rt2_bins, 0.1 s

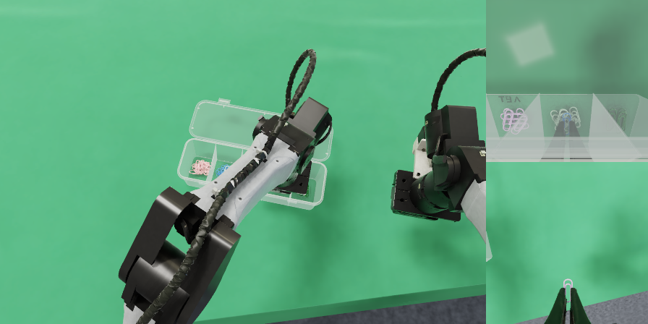R 253 -278 108, 15 -6 -99, -31 -95 0, 7. L 351 -74 23, 14 -5 -99, -32 -95 0, 7. Camera 63 33 797, 40 -5 -91, -12 -99 0

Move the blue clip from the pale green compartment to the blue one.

0 128 128 128 128 128 128 255 129 128 134 128 127 128 255
